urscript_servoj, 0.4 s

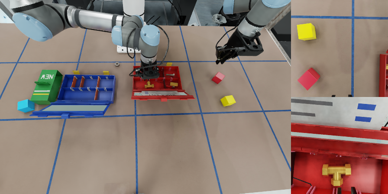R joints 23 -33 78 -92 105 69, 386 67 70, 0 0 -100, 8 -100 0, 19. L joints -52 -89 -127 -88 -123 -49, 386 448 218, 0 0 -100, -1 -100 0, 24. Camera 803 7 704, -41 7 -91, 5 100 5
servoj([0.3983, -0.5792, 1.3594, -1.6092, 1.8365, 1.2125]) # right
rq_move(199) # right
servoj([-0.9005, -1.5450, -2.2200, -1.5380, -2.1499, -0.8471]) # left
rq_move(185) # left

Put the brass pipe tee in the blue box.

servoj([0.3874, -0.5518, 1.3339, -1.6118, 1.8293, 1.2177]) # right
rq_move(201) # right
rq_move(187) # left
